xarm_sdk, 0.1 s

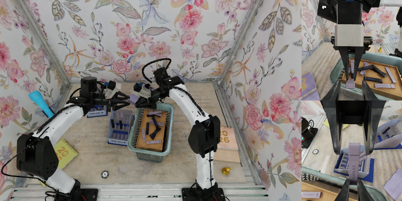R 364 8 251, -8 83 -55, 100 9 -1, 13. L 360 55 291, 9 -98 -20, -100 -9 2, 34. Camera -123 -61 884, 63 0 -78, 0 -100 -1
right.set_servo_cartesian([364.4, 7.6, 250.5, -178.5, -56.6, 93.7])
right.set_gripper_position(115)
left.set_servo_cartesian([359.5, 54.5, 290.9, 175.3, -78.7, -80.1])
left.set_gripper_position(312)

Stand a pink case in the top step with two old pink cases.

right.set_servo_cartesian([362.6, 6.6, 252.5, -178.2, -56.4, 93.4])
right.set_gripper_position(65)
left.set_gripper_position(63)
